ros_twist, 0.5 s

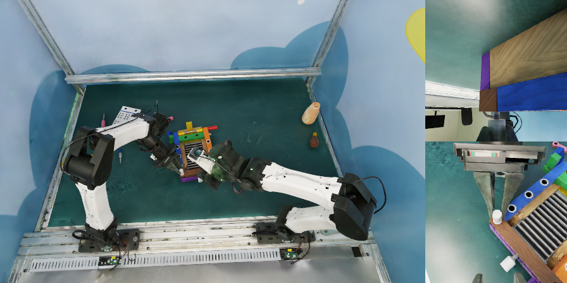R 185 -19 153, 36 63 -69, 87 -50 0, 24. L 232 65 79, -39 -58 -72, 82 -57 1, 13. Camera -196 -40 946, 54 -3 -84, -5 -100 0

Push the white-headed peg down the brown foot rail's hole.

right_twist: {linear: {x: 0.000, y: 0.000, z: 0.000}, angular: {x: 0.00, y: 0.00, z: 0.00}}
right_gripper: {position: 0.023}
left_twist: {linear: {x: -0.001, y: -0.002, z: -0.010}, angular: {x: 0.00, y: 0.00, z: 0.00}}
left_gripper: {position: 0.000}
